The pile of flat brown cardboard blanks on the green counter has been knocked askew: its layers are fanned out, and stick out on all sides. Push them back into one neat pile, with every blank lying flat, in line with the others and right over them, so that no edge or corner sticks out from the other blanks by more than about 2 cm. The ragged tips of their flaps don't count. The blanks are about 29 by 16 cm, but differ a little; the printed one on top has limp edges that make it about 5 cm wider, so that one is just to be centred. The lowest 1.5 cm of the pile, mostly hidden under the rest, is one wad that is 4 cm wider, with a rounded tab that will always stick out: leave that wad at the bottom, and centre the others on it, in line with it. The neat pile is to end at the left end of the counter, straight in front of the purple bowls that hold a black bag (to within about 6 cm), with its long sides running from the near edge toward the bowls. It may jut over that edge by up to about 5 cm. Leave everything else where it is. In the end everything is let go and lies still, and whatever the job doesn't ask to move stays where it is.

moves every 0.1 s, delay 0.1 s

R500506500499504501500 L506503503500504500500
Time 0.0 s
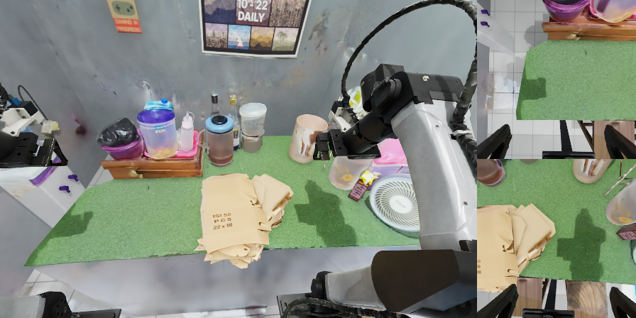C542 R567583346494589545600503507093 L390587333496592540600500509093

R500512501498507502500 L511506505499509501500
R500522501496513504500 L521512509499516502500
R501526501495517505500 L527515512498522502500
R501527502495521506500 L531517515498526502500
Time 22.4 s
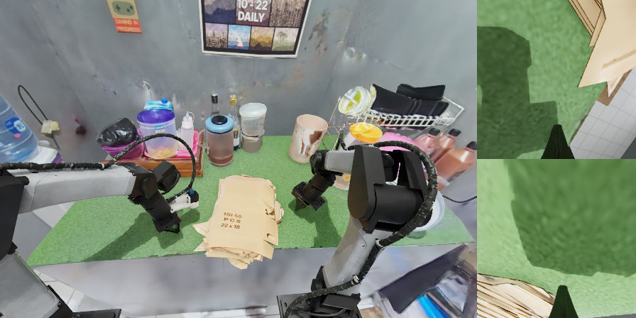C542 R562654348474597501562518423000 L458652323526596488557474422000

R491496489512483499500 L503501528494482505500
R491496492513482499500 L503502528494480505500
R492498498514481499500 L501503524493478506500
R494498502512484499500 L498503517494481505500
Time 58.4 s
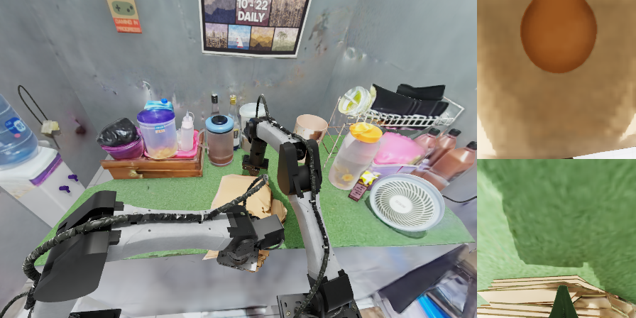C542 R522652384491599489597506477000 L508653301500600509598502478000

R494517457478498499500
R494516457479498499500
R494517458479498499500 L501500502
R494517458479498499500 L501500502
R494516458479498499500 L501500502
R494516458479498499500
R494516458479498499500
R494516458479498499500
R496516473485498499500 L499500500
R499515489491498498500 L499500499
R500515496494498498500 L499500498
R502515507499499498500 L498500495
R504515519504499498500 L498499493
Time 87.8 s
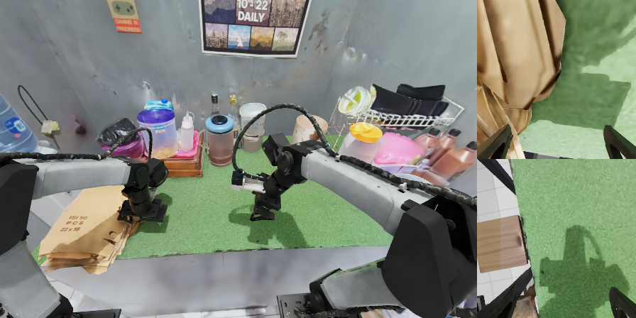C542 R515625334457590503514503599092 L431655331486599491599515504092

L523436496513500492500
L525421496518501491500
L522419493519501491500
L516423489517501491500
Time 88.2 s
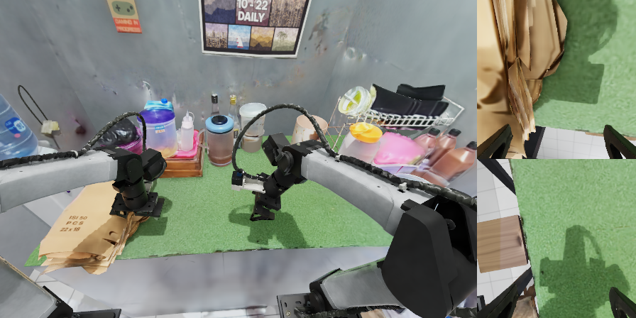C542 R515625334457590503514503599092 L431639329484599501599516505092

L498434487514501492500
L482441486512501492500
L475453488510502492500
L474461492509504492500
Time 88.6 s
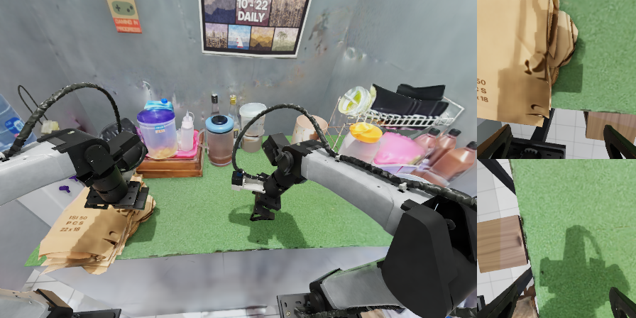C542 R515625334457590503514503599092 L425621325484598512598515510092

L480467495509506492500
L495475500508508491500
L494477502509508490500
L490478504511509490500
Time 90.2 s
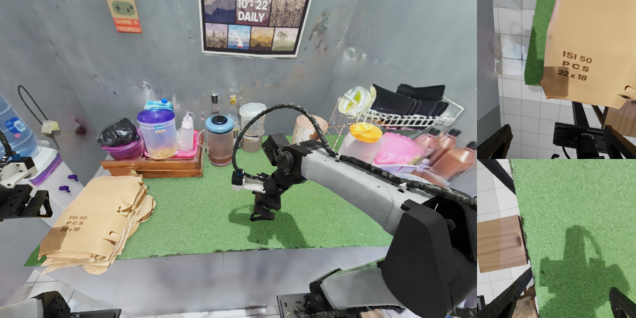C542 R515625334457590503514503599092 L379611311489599512598509517092

L488478528519511495500
L489479528519510496500
L493479529519511497500
L498480529518510497500
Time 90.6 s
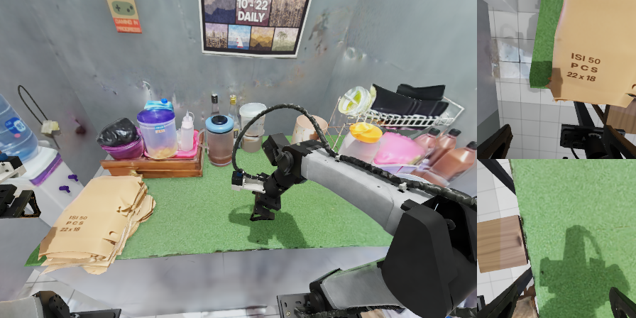C542 R515625334457590503514503599092 L373610311493599515599505514092

L500479530518510498500
L500479529518509499500
L500480527518508499500
L499480527518507498500
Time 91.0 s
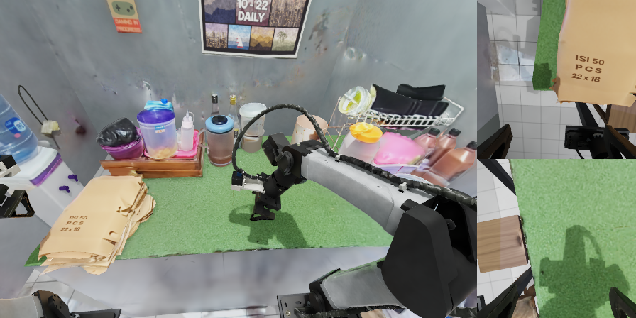C542 R515625334457590503514503599092 L370610311495599516599503511092

L498480528518507498500
L500480529517507499500
L503481528517507499500
L506481528517507500500
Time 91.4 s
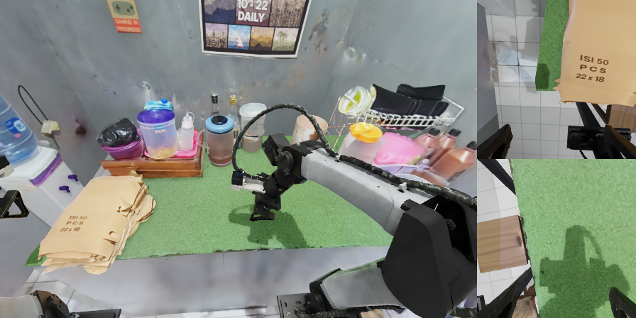C542 R515625334457590503514503599092 L367610311496599517599502511092

L506480528517506500500
L506481528517506500500
L506481528517506500500
L506482525515505499500
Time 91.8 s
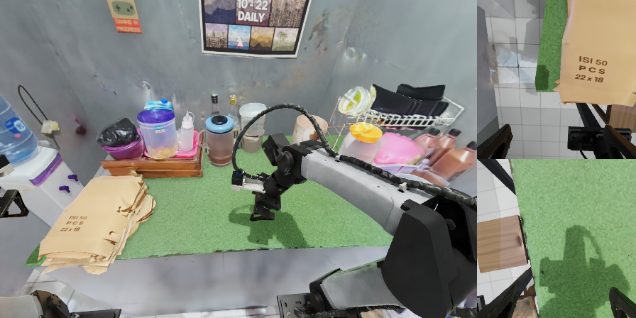C542 R515625334457590503514503599092 L367609312497598519600501510092

L506485521513504499500
L507489516510503499500
L506494510507503498500
L505497505504501498500
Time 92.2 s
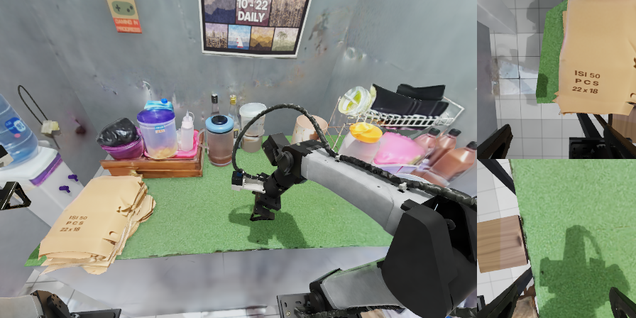C542 R515625334457590503514503599092 L368605317497596529600501507092

L502500502
hold
L500502499
L500502498
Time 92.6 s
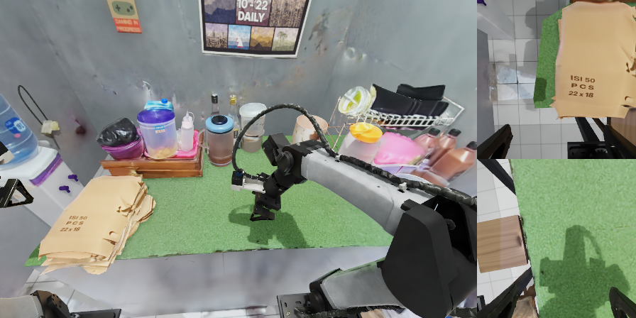C542 R515625334457590503514503599092 L369605318499595532600500505092

L500502498
L499502498
L500502498
L500502498
L500502499
L500502499
L500502499
L500502499
L500502498
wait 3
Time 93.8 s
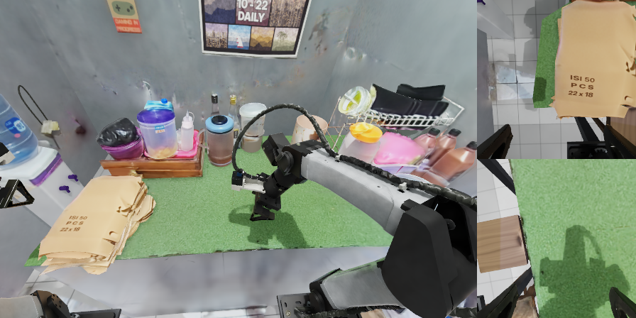C542 R515625334457590503514503599092 L369605318499595532600499506092

hold
L491512497495500499500
L483524495490501497500
L476534494486501495500
L473541493484502495500
L474541492485503495500
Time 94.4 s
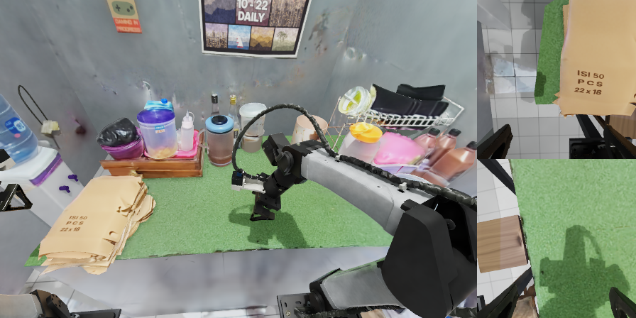C542 R515625334457590503514503599092 L364611317502597523600496507092

L477536492487503497500
L478537493488503497500
L479540493488503497500
L482535494490503497500
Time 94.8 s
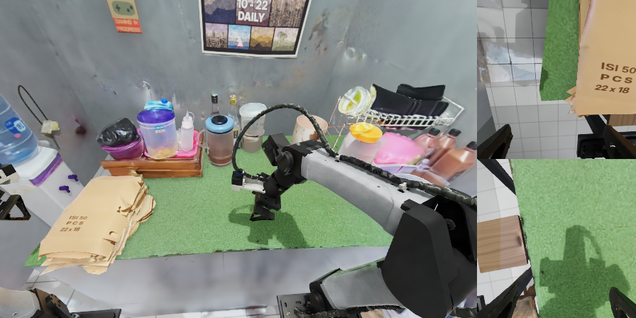C542 R515625334457590503514503599092 L357623315506599510600493507092

L484538494491503498500
L485540494493503498500
L489533495494503498500
L489536496495502498500
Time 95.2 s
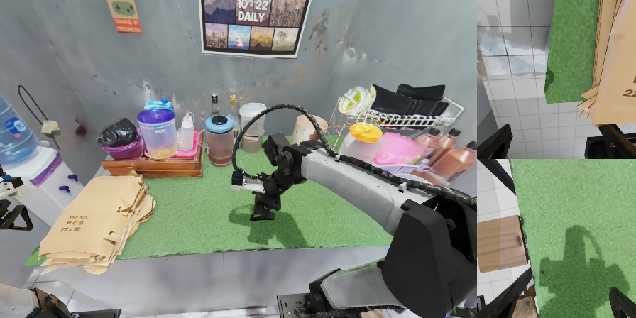C542 R515625334457590503514503599092 L353634313509600501599491507092

L489539496495502499500
L492533496496502499500
L492534496496502499500
L492532498497502499500
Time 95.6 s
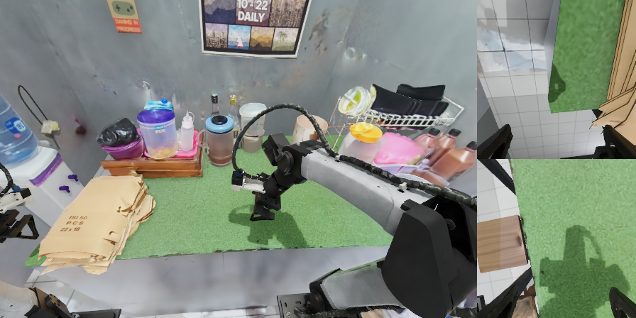C542 R515625334457590503514503599092 L351644312510599497599490507092

L499531498497502499500
L507529498498501498500
L516521499
L519514501
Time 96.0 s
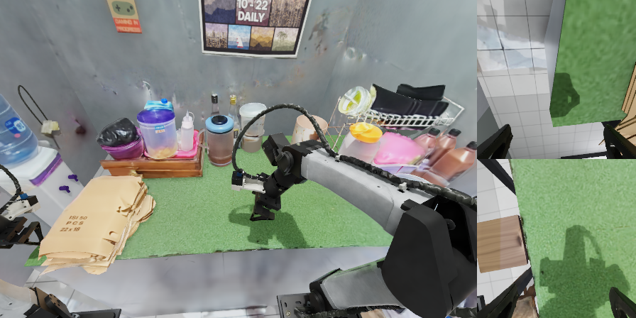C542 R515625334457590503514503599092 L352652311511599495599490506092

L516507503
L514501504
L512498503
L513498501
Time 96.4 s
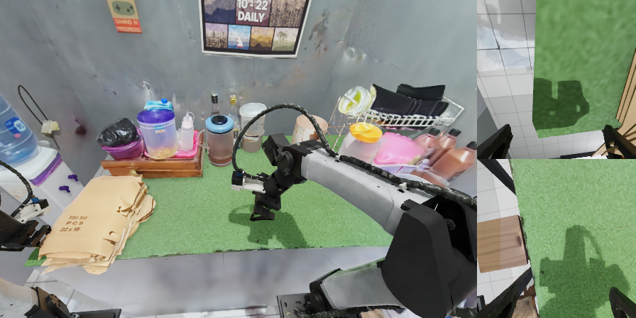C542 R515625334457590503514503599092 L357655311511599494599490506092

L513498500
L510498501
L511499500
L514500499
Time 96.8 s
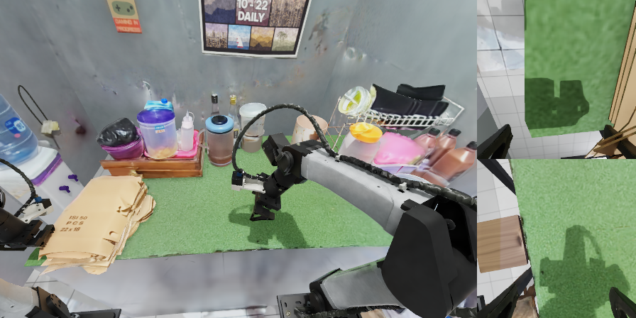C542 R515625334457590503514503599092 L359655311509599495599492506092

L517500498
L517500498499501496500
L515501498498501496500
L513501498498500495500
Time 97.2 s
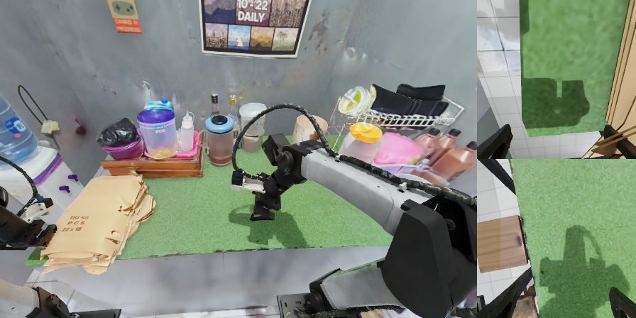C542 R515625334457590503514503599092 L360655311507600495600494506092

L512501498499500495500
L512501498499500495500
L512501498499500495500
L512501498499500495500
L511501498499500495500
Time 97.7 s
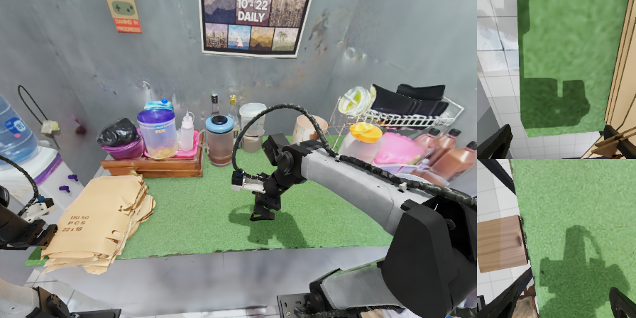C542 R515625334457590503514503599092 L360655311507600495600494506092

L510501498499500496500
L509501498499500496500
L507501498499501497500
L505501498
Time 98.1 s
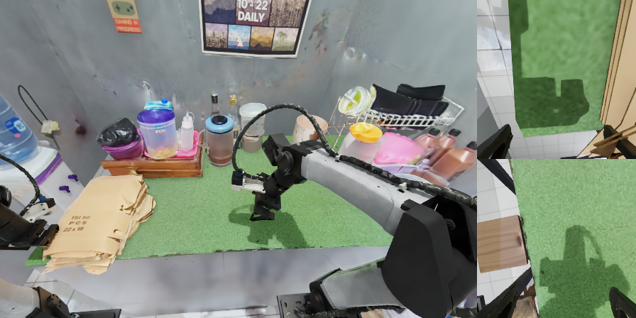C542 R515625334457590503514503599092 L362655311508600495600492506092

L504501499
L501501499
L498500499
L496500500
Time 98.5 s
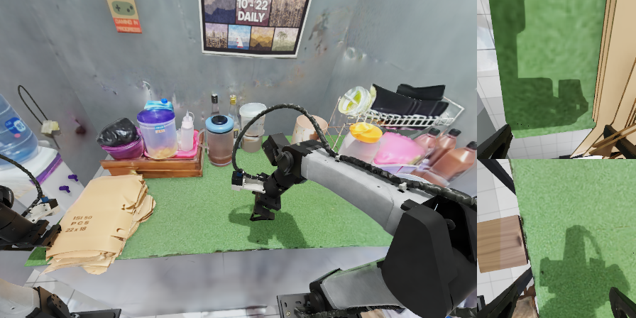C542 R515625334457590503514503599092 L364655311511599494599489505092

L496500500
L496500500
L496500500
L496500500
L496500500
L496500500
L496500500
L497500501
L497500501
L497500501
R485502504501501504474 L489496500
R471504508502503509474 L482492500
R465505510502504512486 L478490500
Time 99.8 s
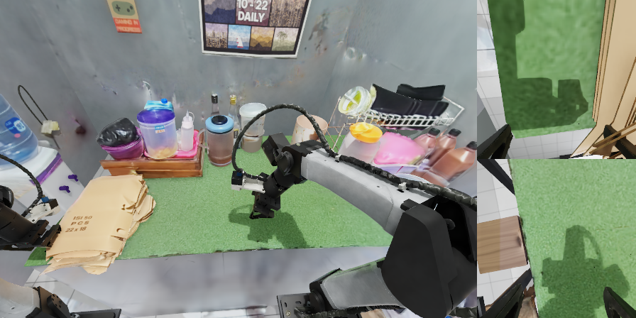C542 R514625335456590504514503599074 L363655311512599493599489505092

R458504513502504515475 L481490501
R454502517503505516475 L487491501501500501500
R455500517503505516487 L492493501
R454501517504505517480 L493493512504499501500
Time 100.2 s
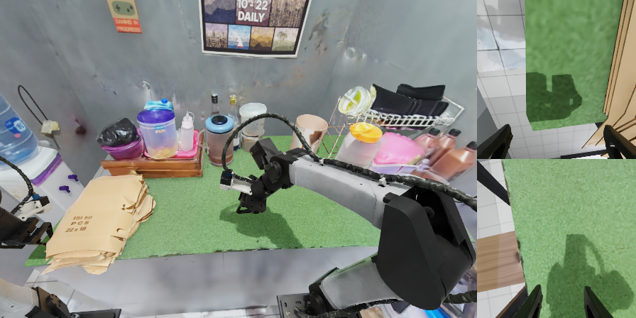C542 R505628336449586506517504599043 L359652311511599494599489505092

R453500519504505517480 L494492524507499501500
R455499518504504516489 L494493530508499501500
R455498519504504516485 L495493540511498501500
R455497519504504516486 L496494547513498501500
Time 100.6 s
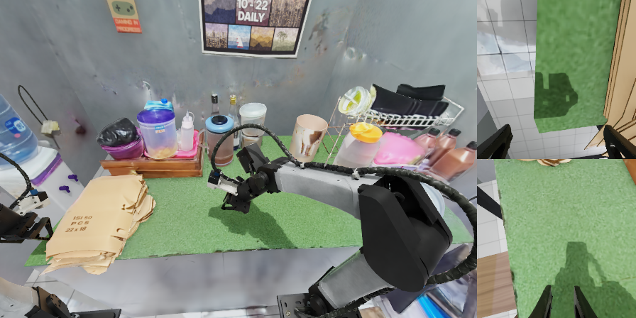C542 R492632340440579508520505598024 L357650314511599497599489504092

R455498518504503516493 L495494551515497502500
R453499518505503516500 L494494554516497502500
R451499519505503516500 L493494555516496502500
R455497518505503515500 L492494551515496502500
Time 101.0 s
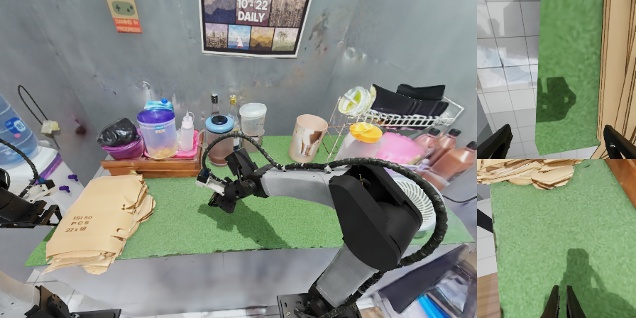C542 R479636344431571511522506597009 L357650328511599507599489502092

R454496520505503515490 L493494549514496502500
R452493522506503516490 L494495548513496502500
R453490523507502516500 L495495545512497501500
R450488525508502516500 L496496543512497501500
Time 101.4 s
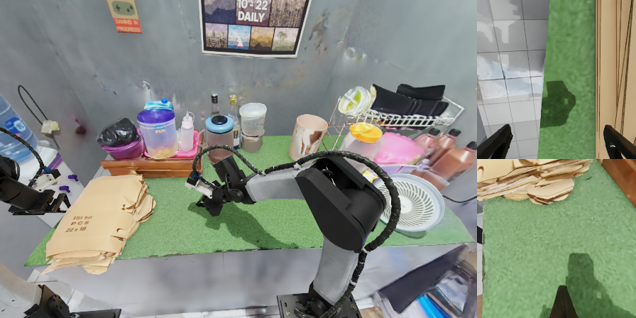C542 R468642346425565512523508597000 L356650340510598516599489503092

R449487526508502517500 L497496541511497501500
R448488527508503516500 L498496540511497502500
R449492525508503516500 L499495535510498502500
R450493525508503515500 L500495529509498502500
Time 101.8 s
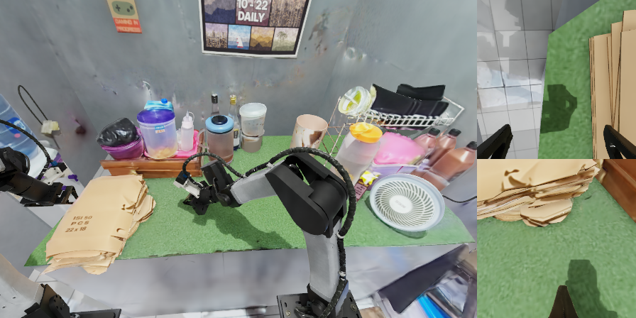C542 R455645351419557514523508597000 L357651348510597521599489503092

R453491524508503514500 L499495524508497501500
R454490523507503512500 L503495520507497501500
R457488521507503511500 L505496518506498501500
R463488518506503509500 L507496515506498501500
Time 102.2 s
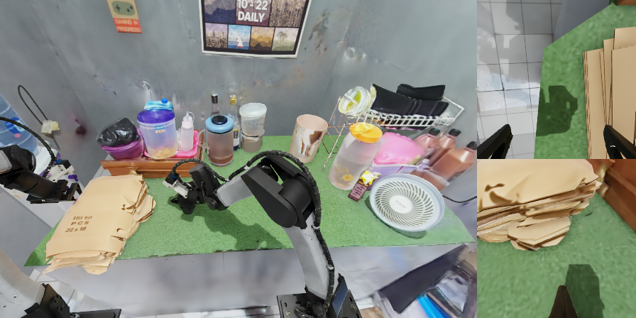C542 R443649355415551516523508597000 L359651352510597523599489503092

R469490514505502507500 L506496512505498501500
R474492512504502506500 L504497510505498501500
R476492512504502505500 L503496509505498501500
R479493510504502504500 L502495508505498502500
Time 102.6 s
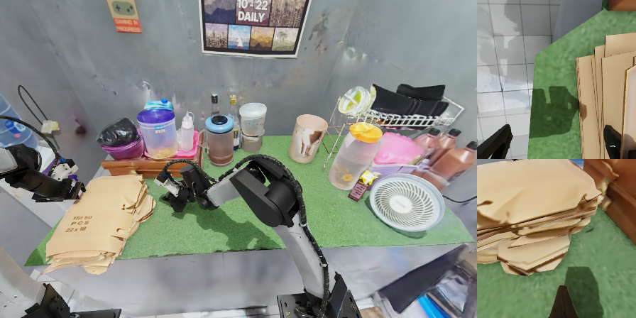C542 R434650358414547517523507597000 L361651353511597523599488503092

R481492509503502504500 L502494508505499502500
R486492507503502504500 L501493508505499502500
R487494507502502503500 L499492509506499502500
R487495507502502503500 L498492508506498502500
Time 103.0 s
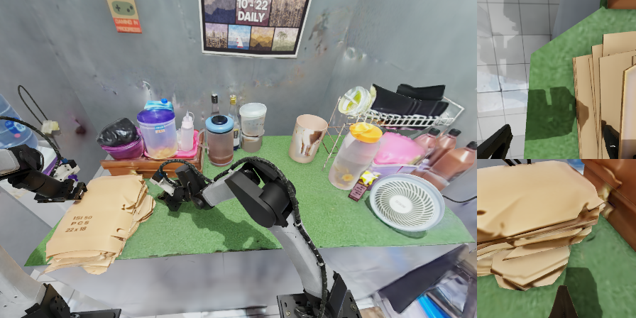C542 R431650359413546518523506597000 L362652353511597523599488503092

R485495507502502503500 L498492508506498502500
R485496506502502502500 L499491508505499502500
R488495505502502502500 L498491508505499502500
R491495505502502502500 L499491507504499502500
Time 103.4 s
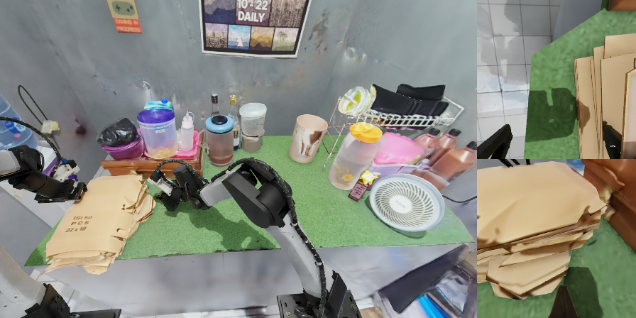C542 R428650359413546518523506597000 L362652354510596525599489504092

R493495505502502502500 L500494504503500501500
R494495506502502502500 L501498502
R494494506502501503500
R495494505502501502500 L501502499
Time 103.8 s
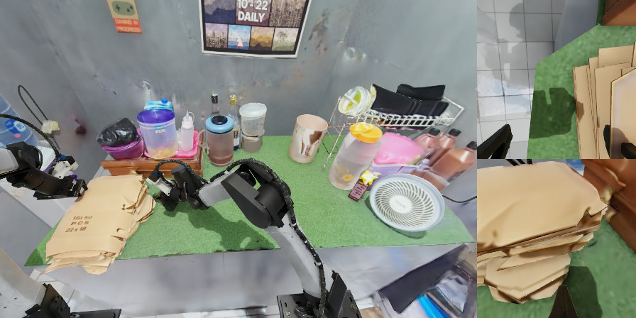C542 R428650359413546519524506597000 L362650356508596528599490504092

R496495503502501502500 L501502499
R497495502 L500502499
R498496501 L500502499
R498497501 L500502499
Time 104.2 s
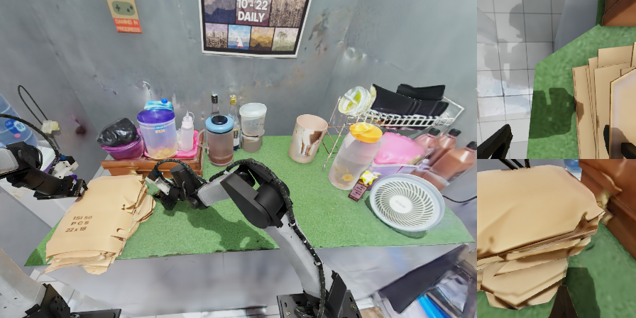C542 R427649360413545520525505597000 L362650356508596528599490504092

R499498501 L500502499
L500502499
L500502499
L500502499
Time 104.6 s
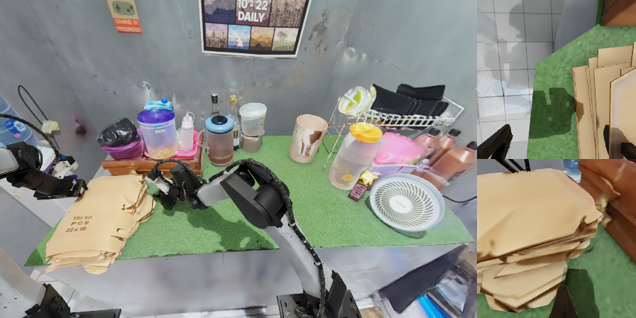C542 R426649361412544521525505597000 L362650356508596528599490504092

L500502499
L500502499
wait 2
R494501501
R487501502
R482501501
R482502498
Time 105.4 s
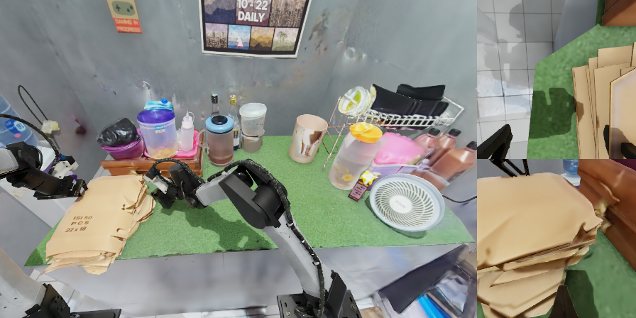C542 R423648362412542521525504597000 L362650356508596528599490504092

R489505497
R492506497498500498500
R494507498498500497500
R494506498498500498500
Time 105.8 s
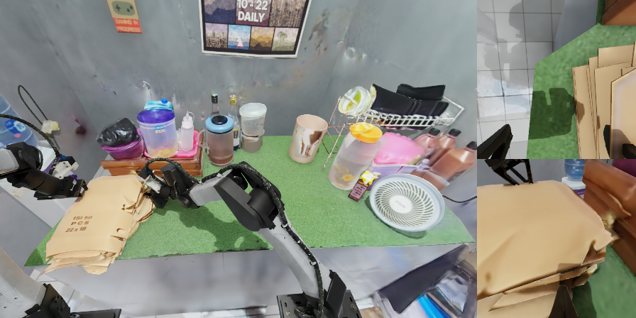C542 R418647361411541521524503597000 L362650356509596528599490504092

R493505497
R495504496
R494504497
R494504497
